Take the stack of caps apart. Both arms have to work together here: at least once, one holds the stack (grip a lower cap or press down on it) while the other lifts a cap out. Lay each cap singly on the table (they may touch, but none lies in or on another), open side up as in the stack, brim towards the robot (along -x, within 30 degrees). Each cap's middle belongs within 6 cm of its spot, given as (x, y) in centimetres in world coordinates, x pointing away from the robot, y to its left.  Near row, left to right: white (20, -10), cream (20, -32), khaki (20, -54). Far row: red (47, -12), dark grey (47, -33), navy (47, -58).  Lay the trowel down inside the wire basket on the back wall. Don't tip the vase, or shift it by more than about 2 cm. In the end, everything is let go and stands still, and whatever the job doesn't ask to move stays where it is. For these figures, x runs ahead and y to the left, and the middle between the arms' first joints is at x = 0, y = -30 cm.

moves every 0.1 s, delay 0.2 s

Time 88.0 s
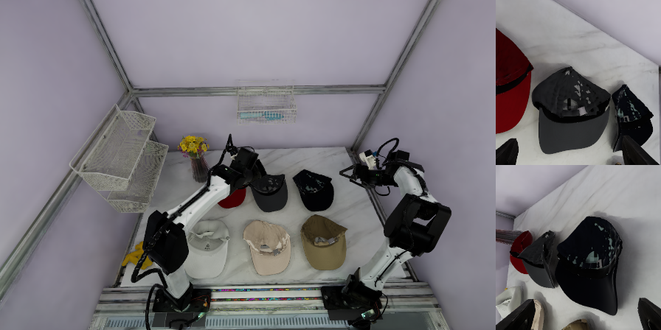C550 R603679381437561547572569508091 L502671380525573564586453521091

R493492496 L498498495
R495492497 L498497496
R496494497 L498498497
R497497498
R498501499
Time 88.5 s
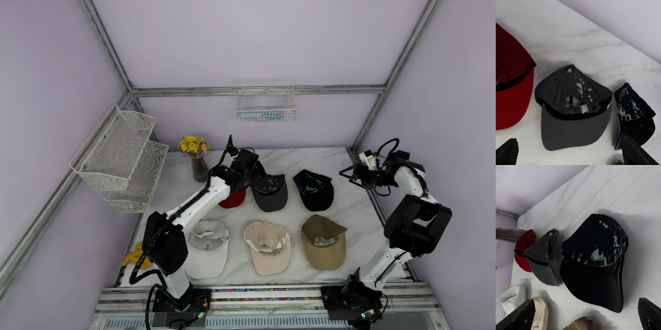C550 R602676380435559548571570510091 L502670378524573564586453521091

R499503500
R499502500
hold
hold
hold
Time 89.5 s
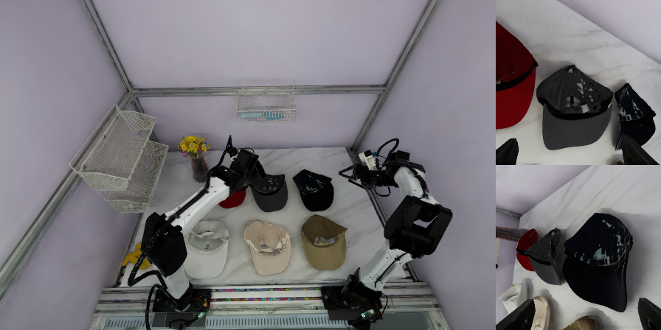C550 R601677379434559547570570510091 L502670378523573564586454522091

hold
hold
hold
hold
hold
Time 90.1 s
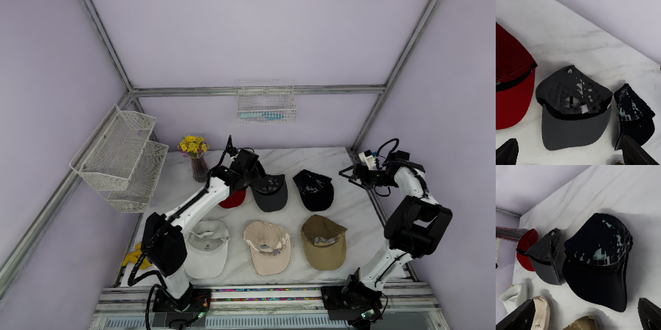C550 R601677379434559547570570510091 L502670378524573564586453522091

done
